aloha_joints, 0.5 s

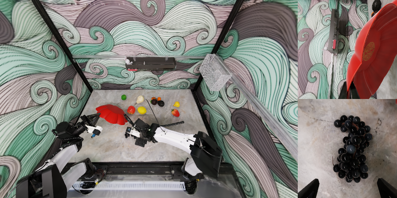R joints 56 91 58 -32 0 -21, 205 0 84, 25 34 -91, 95 -25 17, 93. L joints 24 61 16 45 64 90, 293 267 226, 76 -65 1, 0 -1 -100, 5. Camera -58 -62 799, 65 0 -76, 0 -100 0
[0.425, 1.063, 0.278, 0.789, 1.121, 1.563, 0.06, 0.983, 1.597, 1.016, -0.559, 0.009, -0.371, 0.99]

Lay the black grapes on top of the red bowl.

[0.425, 1.061, 0.278, 0.789, 1.121, 1.563, 0.00, 0.973, 1.719, 0.970, -0.370, -0.011, -0.409, 1.00]
